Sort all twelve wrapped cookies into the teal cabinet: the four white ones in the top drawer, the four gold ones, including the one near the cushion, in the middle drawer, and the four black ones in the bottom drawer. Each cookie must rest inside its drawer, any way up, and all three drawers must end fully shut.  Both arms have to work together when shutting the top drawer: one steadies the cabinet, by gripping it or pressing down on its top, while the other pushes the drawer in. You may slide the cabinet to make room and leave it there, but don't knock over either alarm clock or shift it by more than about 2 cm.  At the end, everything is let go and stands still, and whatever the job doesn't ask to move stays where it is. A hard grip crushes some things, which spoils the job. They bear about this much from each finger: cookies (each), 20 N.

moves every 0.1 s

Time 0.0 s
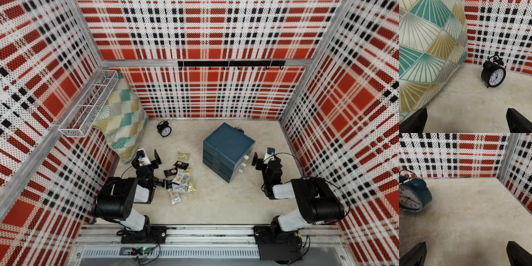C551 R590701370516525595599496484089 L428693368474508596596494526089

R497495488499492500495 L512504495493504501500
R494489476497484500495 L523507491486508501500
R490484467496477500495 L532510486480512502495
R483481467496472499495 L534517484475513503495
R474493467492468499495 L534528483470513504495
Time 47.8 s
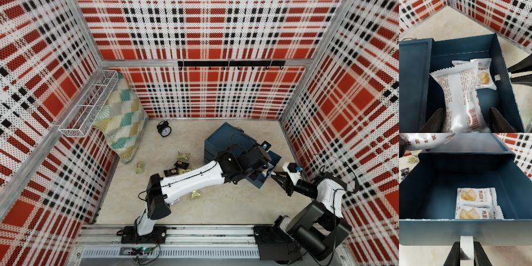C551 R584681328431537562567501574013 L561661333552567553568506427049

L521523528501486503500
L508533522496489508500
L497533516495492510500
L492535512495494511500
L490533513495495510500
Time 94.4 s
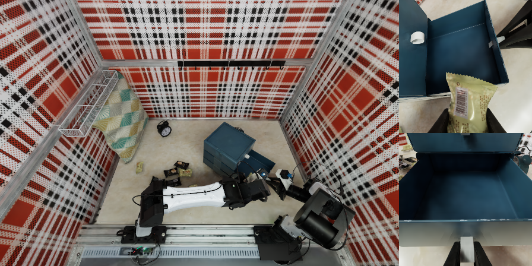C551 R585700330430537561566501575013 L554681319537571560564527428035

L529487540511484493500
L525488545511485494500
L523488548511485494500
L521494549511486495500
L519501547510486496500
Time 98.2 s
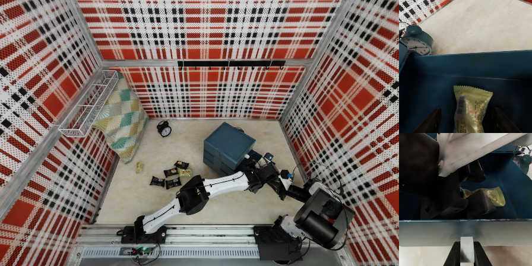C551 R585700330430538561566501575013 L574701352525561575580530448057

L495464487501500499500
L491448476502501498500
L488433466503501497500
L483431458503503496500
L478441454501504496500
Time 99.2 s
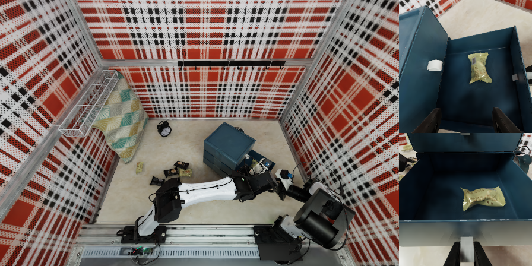C551 R585700330430538561566502575013 L558681331530563571573532440057

L472489458493514499500
L469493465493515499500
L465498473492516499500
L463503480492516500500
L464506492492515500500
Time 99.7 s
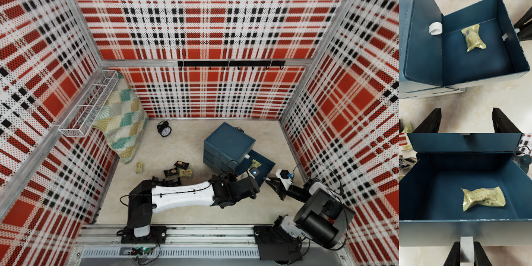C551 R585700330430538561566502575013 L544680321538569561563529428057

L465508502492515500500
L466511507492515500500
L466513507493516500500
L468512505493517499500
L470512504493517499500
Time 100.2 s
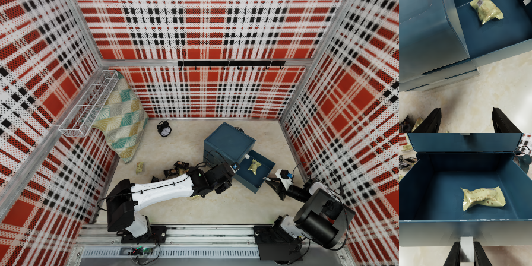C551 R585700330430538561566502575013 L527686328541576551553525419057

L470511504493517499500
L470512504493518499500
L470513503493518499500
L470513502493519499504
L470513501493519499500
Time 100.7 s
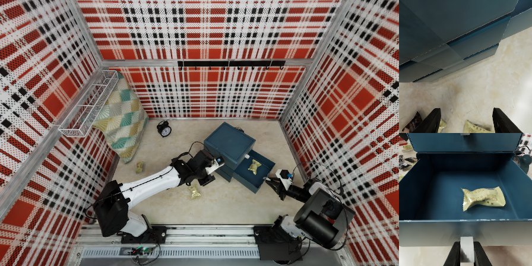C551 R585700330430538561566502575013 L510692337544581538542519411059

L470514500493520499500
L468515498493520499500
L467516497492520500500
L468517495492520500500
L469519495491520500500
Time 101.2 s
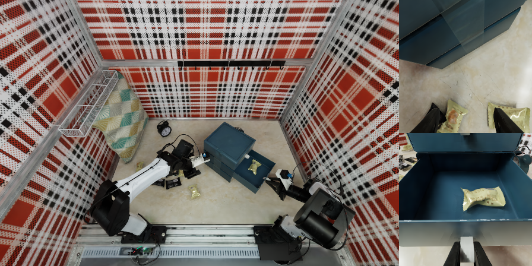C551 R584700330430538561566502575013 L495696345547584529530516406060

L470522495490520500500
L470521496489520500500
L473515497490519499500
L479509497492518497500
L484507494493517497500
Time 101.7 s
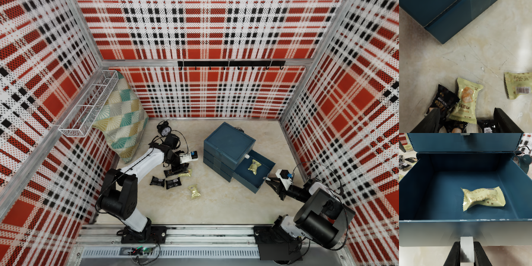C551 R584700330430538561566502575013 L480704351545588514515508402060

L488506491493515496500
L492505490493512496500
L497502488494509495500
L499501488494508495500
L500500488494507495500
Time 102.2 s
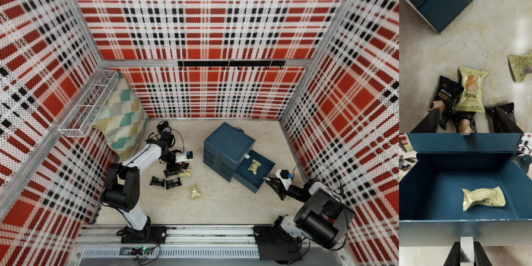C551 R584700330430538561566502575013 L474706353545589509505507400060

L499501490494506495500
L499501490493505495500
L500501490493505495500
L500500490493505495500
L502499489494504495500
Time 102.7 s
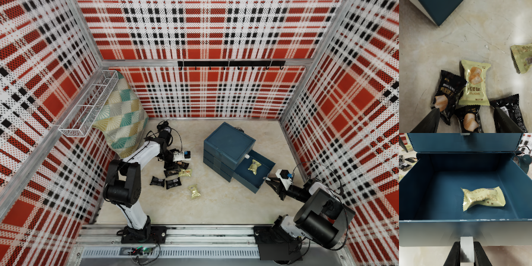C551 R584700330430538561566502575013 L471708355544589506501506400060

L504498487494503495500
L507498487494502495500
L507498487494502495500
L508498488494502495500
L508498487494502495500
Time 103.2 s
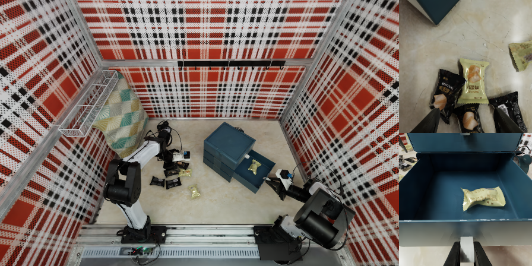C551 R584700330430538561566502575013 L471708354545589504500504400060

L507498489495501495500
L505498492497501496500
L504499495498501497500
L502500496
L501500498
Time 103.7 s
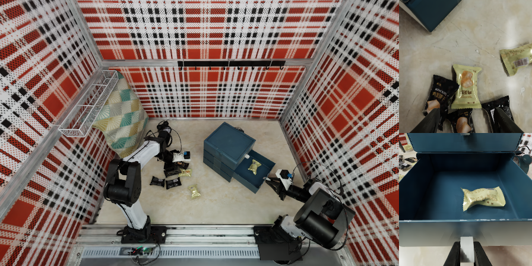C551 R584700330430538561566502575013 L472707352549587500499501400060

hold
hold
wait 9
L507514500
L515526501
L519533502
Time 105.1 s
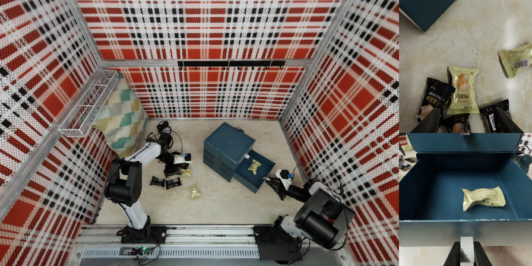C551 R584700330430538561566502575013 L473710351549587499498500400060

L516532506
L508526510502497501500
L503520512503497501500
L501518511503497501500
L500518508503497501500
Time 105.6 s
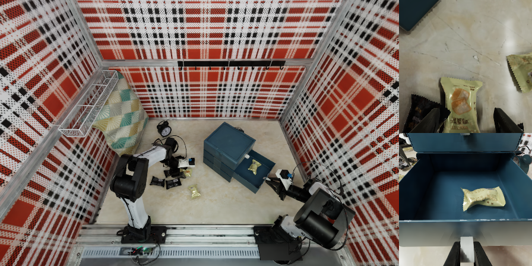C551 R584700330430538561566502575013 L478720351549587498497499400060

L499518507502498501500
L498515505
L498514503
L497513500498498502495
L498508502499498502495
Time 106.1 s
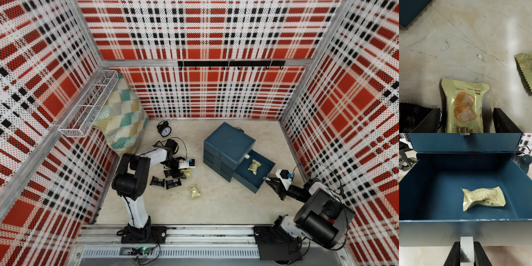C551 R584700330430538561566502575013 L478723351550587499497501400057

L498505503500498502495
L498505503500498502495
L498505503500498502495
L498504502500498501495
L498504501500499501495
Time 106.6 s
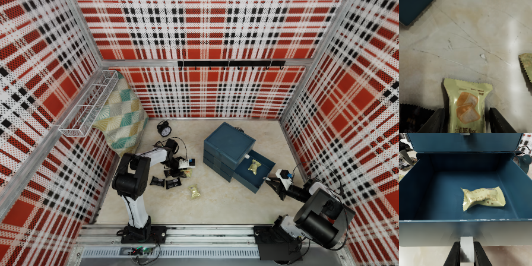C551 R584700330430538561566502575013 L478724352549587500498501400049

L498503500500499501495
L498503500499499501495
L498502499499500501495
L499501499499500501495
L500498499500500500495
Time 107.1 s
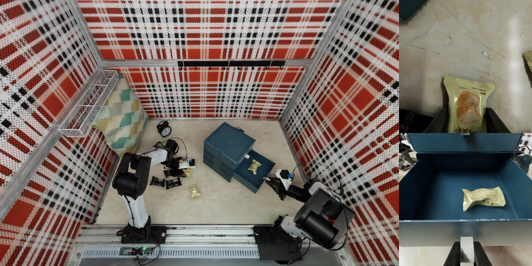C551 R584700330430538561566502575013 L478725352548588500499501400041

L500498499500500500495
L500498499500500500495
L500498499500500500495
L500498499500500500508
L501480498
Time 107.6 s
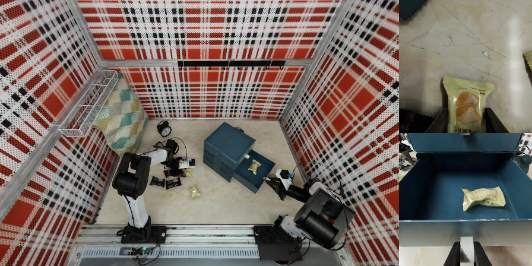C551 R584700330430538561566502575013 L478725352548588500499501400039

L501461498
L505441495
L511424498503500498500
L512438498503500498500
L510460494
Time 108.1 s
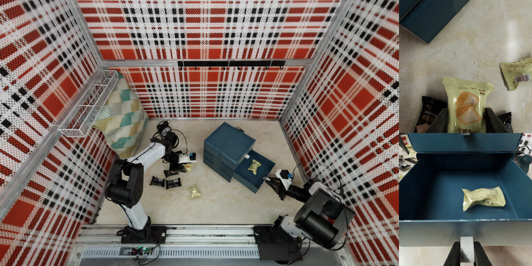C551 R584700330430538561566502575013 L479707351548588501500501400039

L504483494
L502491497
L503490502
L504490504503501498500
L504489505504501498500
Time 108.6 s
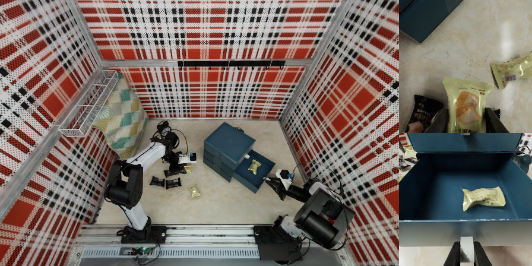C551 R584700330430538561566502575013 L479706348546589497500497400039

L504489506504501498500
L504490506504501498500
L503492504503501498500
L502495502
L501498500
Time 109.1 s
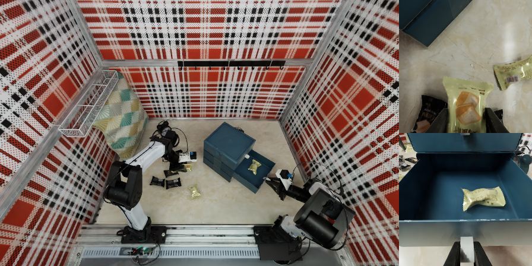C551 R584700330430538561566502575013 L480704350547588500500500400039

L501499500
hold
L513495492500497498500
L525490484500494497500
L534487478500492497500
L535489475498489497500
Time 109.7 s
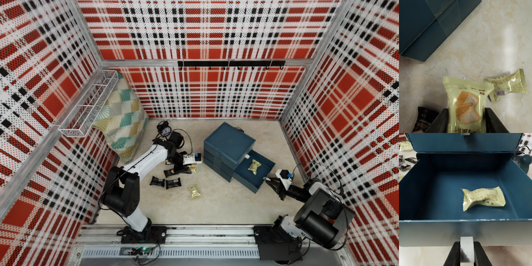C551 R584700330430538561566502575013 L488699344550586502500502400039

L533493478497487498500
L530496482496485499500
L530496484497484499500
L531496486498483499500
L531496486498483499500
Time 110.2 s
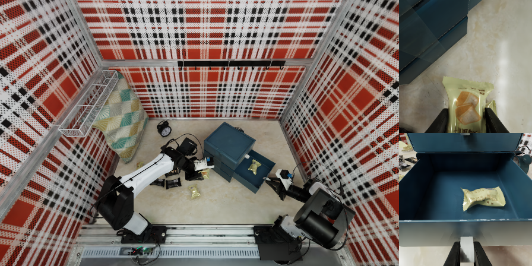C551 R584700330430538561566502575013 L501694334553584504509499400039

L532495488499483499500
L532494491499482500500
L533493493500482499500
L535490496501482498500
L539486499502482497500
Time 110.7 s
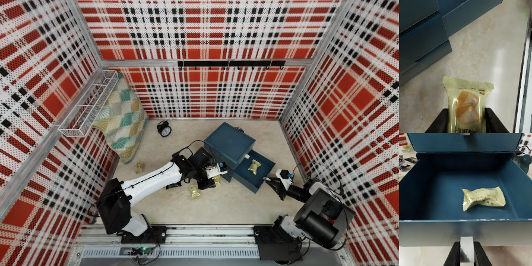C551 R584700330430538561566502575013 L516690323553584508521495402039

L541485501502482497500
L542488503502482497500
L542493503501481498500
L541495503501482498500
L543494505501482498500
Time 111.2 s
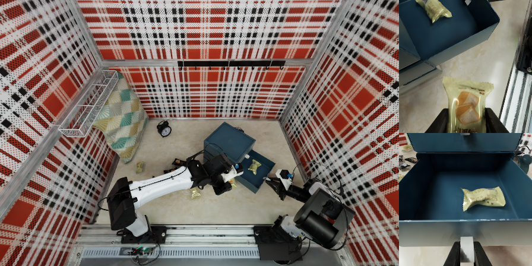C551 R584700330430538561566502575013 L533683317555582514533494406039

L544493508501481497500
L544495510501481498500
L542500517501481498500
L541505524501482499500
L538508530501482499500
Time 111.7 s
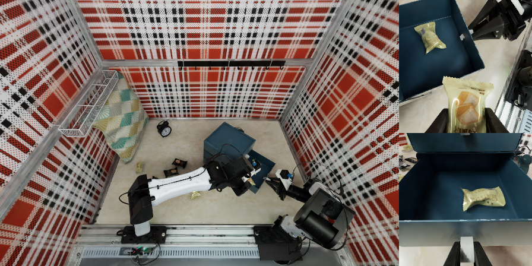C551 R584700330430538561566502575013 L551678317557579521545491411039

L536511535501483500500
L534512539501484500500
L532513541501484500500
L530517543501484500500
L528522545501484500500
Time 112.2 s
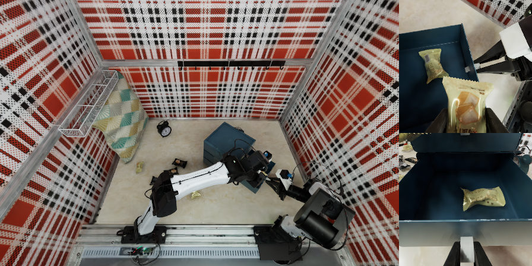C551 R584700330430538561566502575013 L565678325557578527555489417039

L526524545501484500500
L523534542501487501500
L518541537502490502500
L513544533502493502500
L511539529502494502500
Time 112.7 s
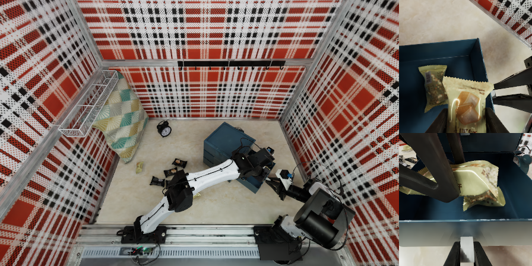C551 R584700330430538561566502575013 L575688336554579531563488423039

L512531527503494499500
L512523525504495498500
L511521522504496498500
L510521521504496498500
L509522520504496499500
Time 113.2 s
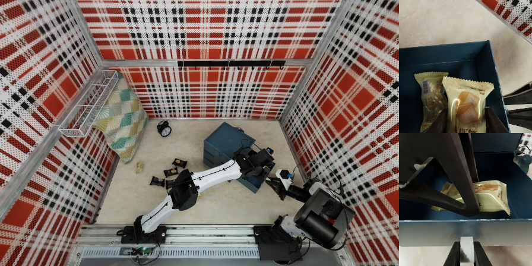C551 R584700330430538561566502575013 L577693339554578532563487424039

L508521520504496499500
L507521520503496500500
L507521520503496500500
L506521520503496500500
L504520518503496500500
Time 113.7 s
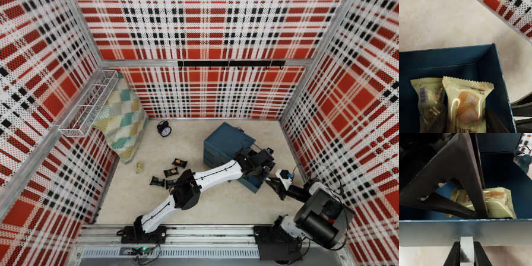C551 R584700330430538561566502575013 L579695341554578532564487424039

L504518517503496500518
L503516516503496500518
L503516516503496500512
L503517515503496500500
L503517515503496500500
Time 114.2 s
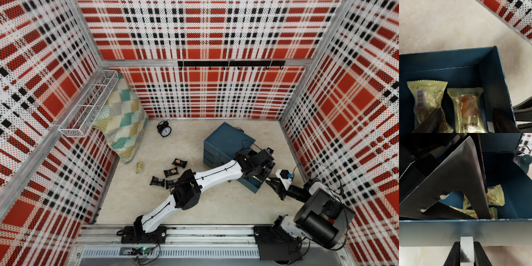C551 R584700330430538561566502575013 L580697342555577533564487424057

L501516513503497501500
L499511510502497501500
L498508505
L497508502
L497507500
